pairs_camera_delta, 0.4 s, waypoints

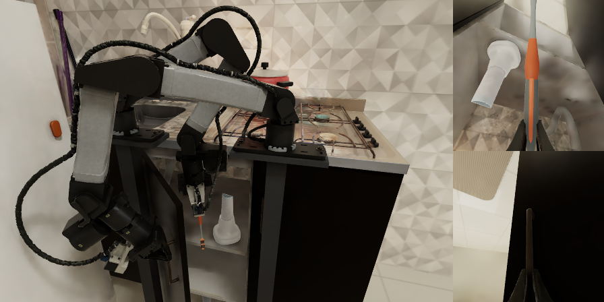R -145 253 603, 53 73 44, -22 -39 90, 8. L -94 147 804, 1 71 70, -98 14 -12, 12. Camera 703, 0 -92 -40

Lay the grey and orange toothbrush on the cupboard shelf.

R: position x=+0 y=+0 z=+0 rotation rx=+0.0 ry=+0.0 rz=+0.1 grip=-6 | L: position x=+5 y=-5 z=+77 rotation rx=+24.4 ry=+4.0 rz=+6.3 grip=-12
